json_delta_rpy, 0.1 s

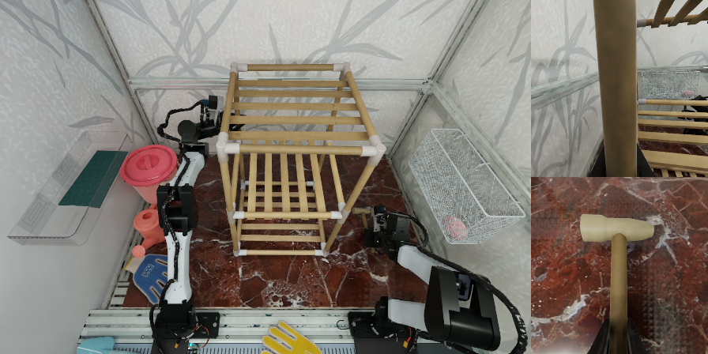R 300 -336 37, 63 3 -77, -1 -100 -5, 15. L 559 134 368, 16 -97 18, -99 -17 -1, 16. Camera -120 64 893, 63 -1 -78, 0 -100 1

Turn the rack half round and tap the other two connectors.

{"right": {"position": {"x": 0.1, "y": -0.3, "z": -6.6}, "rotation": {"roll": -0.5, "pitch": -0.2, "yaw": 0.0}, "grip": 0.00}, "left": {"grip": 0.00}}
